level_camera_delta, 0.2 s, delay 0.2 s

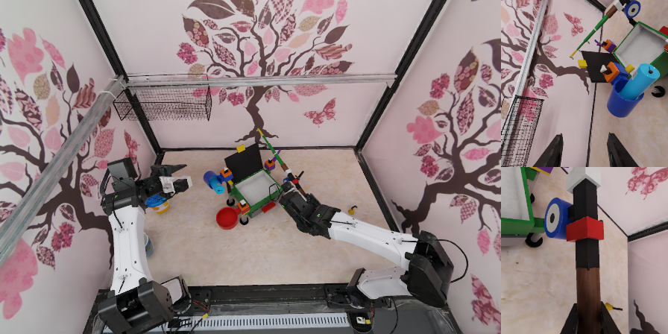R 207 711 433, 23 54 81, 71 -66 24, 20. L -227 555 440, 63 33 70, 14 84 -53, 41. Camera 888, -1 77 64, 100 1 0

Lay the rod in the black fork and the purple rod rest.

R510499501505506494480 L500500500500500500501
